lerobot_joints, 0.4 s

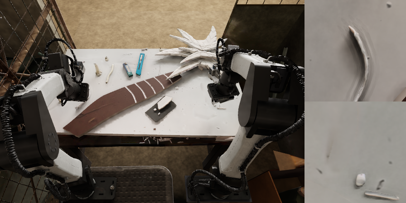R joints -8 102 68 -53 0 -19, 319 -264 45, 5 0 -100, 18 -98 1, 28. L joints 13 87 52 -30 5 16, 339 284 62, 44 1 -90, -6 -100 -4, 26. Camera -117 -8 705, 55 1 -84, 0 -100 -1
{"right_j1.pos": -7.8, "right_j2.pos": 101.6, "right_j3.pos": 67.9, "right_j4.pos": -53.4, "right_j5.pos": -0.2, "right_j6.pos": -18.6, "right_grip.pos": 30, "left_j1.pos": 13.3, "left_j2.pos": 86.6, "left_j3.pos": 51.9, "left_j4.pos": -29.6, "left_j5.pos": 5.2, "left_j6.pos": 16.0, "left_grip.pos": 28}

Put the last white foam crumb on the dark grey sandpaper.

{"right_j1.pos": -8.4, "right_j2.pos": 101.0, "right_j3.pos": 66.5, "right_j4.pos": -51.5, "right_j5.pos": -0.2, "right_j6.pos": -20.7, "right_grip.pos": 30, "left_j1.pos": 13.3, "left_j2.pos": 86.6, "left_j3.pos": 51.9, "left_j4.pos": -29.6, "left_j5.pos": 5.2, "left_j6.pos": 16.0, "left_grip.pos": 27}
